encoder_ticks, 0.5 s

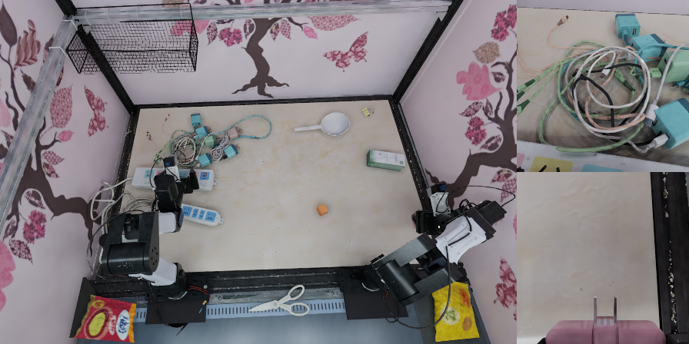R joints -64 69 44 -49 -24 -58, 167 -485 104, 48 -4 -88, -4 -100 2, 65. L joints 2 91 21 46 -1 -2, 386 318 80, 91 5 -41, 6 -100 2, 94. Camera -99 37 980, 46 0 -89, -4 -100 -2
1323,2832,2549,1490,1772,1388,65,2069,3080,2287,2568,2037,2021,94

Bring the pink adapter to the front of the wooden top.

1115,2804,2469,1405,1715,1132,45,2069,3080,2287,2568,2037,2021,94
